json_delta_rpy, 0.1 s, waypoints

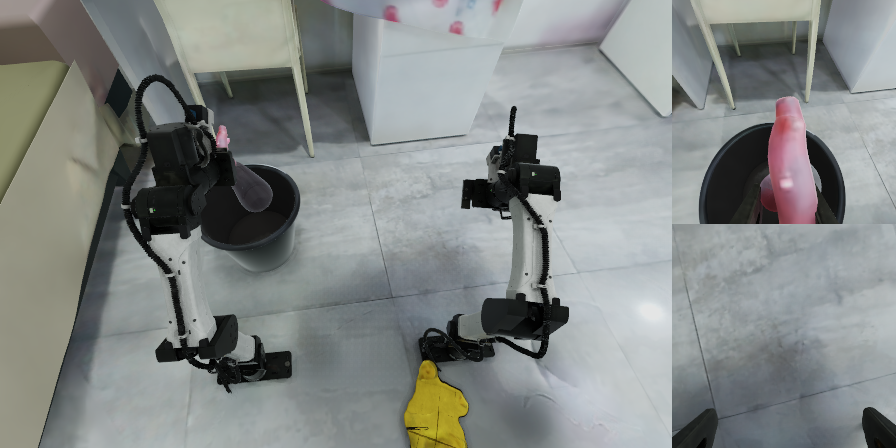R 283 -347 322, 46 -10 -88, -21 -98 0, 93. L 333 256 497, 87 -10 -48, -11 -99 2, 28. Camera -184 50 1003, 54 -3 -84, -9 -100 -2

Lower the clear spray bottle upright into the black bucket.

{"right": {"position": {"x": 0.3, "y": 0.3, "z": 0.0}, "rotation": {"roll": 0.1, "pitch": 0.1, "yaw": 0.1}}, "left": {"position": {"x": 34.0, "y": 25.0, "z": 18.4}, "rotation": {"roll": 0.6, "pitch": -5.4, "yaw": 3.8}, "grip": 0.00}}
